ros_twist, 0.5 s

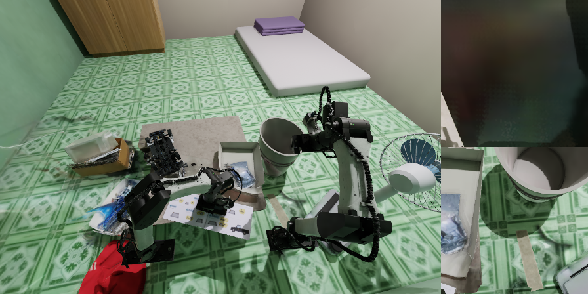R 276 -355 313, 47 2 -88, -2 -100 -3, 94. L 180 51 33, 4 13 -99, -95 31 0, 76. Camera -117 8 849, 62 -4 -79, -8 -100 -1

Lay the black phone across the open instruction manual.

right_twist: {linear: {x: 0.000, y: 0.000, z: 0.000}, angular: {x: 0.00, y: 0.00, z: 0.00}}
right_gripper: {position: 0.094}
left_twist: {linear: {x: 0.000, y: 0.000, z: -0.012}, angular: {x: -0.01, y: 0.00, z: 0.00}}
left_gripper: {position: 0.035}
